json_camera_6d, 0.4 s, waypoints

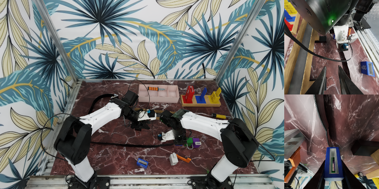R 215 264 835, 24 62 75, 0 -77 64, 30. L 33 169 803, 72 53 45, -16 76 -64, 29. Camera 865, 1 -63 -77
{"right": {"position": [0.215, 0.264, 0.835], "rotation": [-0.971, 0.152, 0.187, 0.003, -0.769, 0.640], "gripper": 0.030}, "left": {"position": [0.033, 0.169, 0.803], "rotation": [0.674, -0.390, -0.628, -0.156, 0.755, -0.637], "gripper": 0.029}}

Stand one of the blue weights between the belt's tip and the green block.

{"right": {"position": [0.217, 0.262, 0.833], "rotation": [-0.968, 0.156, 0.196, 0.006, -0.767, 0.641], "gripper": 0.000}, "left": {"position": [0.032, 0.170, 0.803], "rotation": [0.676, -0.386, -0.627, -0.155, 0.757, -0.634], "gripper": 0.030}}
